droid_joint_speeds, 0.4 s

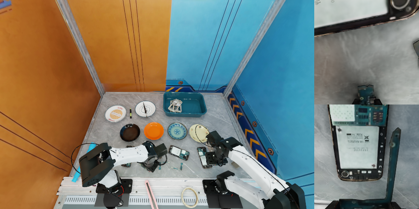R joints 20 57 37 -72 0 16, 113 -262 69, -2 -1 -100, 8 -100 1, 46. L joints -62 87 44 -49 1 -27, 103 109 13, -1 2 -100, -58 -82 -1, 14. Camera -125 64 874, 65 0 -76, 1 -100 0

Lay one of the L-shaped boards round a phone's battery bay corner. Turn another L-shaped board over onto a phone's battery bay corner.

[0.04, -0.01, -0.19, 0.18, 0.01, 0.05, 0.57, 0.00, 0.00, 0.00, 0.00, 0.00, 0.00, 0.92]
